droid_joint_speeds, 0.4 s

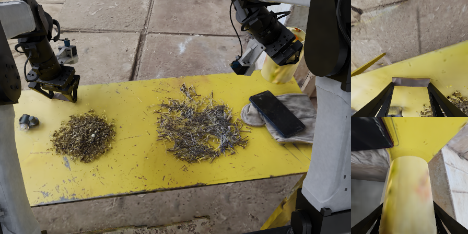R joints 1 118 94 -57 44 -105, 424 -339 121, 12 -69 -71, 98 20 -3, 83. L joints 2 135 109 -62 0 24, 460 245 13, 3 0 -100, -38 -92 -1, 66. Camera -80 24 556, 61 -10 -79, -16 -99 0

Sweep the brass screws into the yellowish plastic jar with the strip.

[0.01, 0.04, -0.12, 0.16, -0.01, -0.02, 0.27, 0.01, 0.02, 0.03, -0.02, -0.01, 0.00, 0.43]
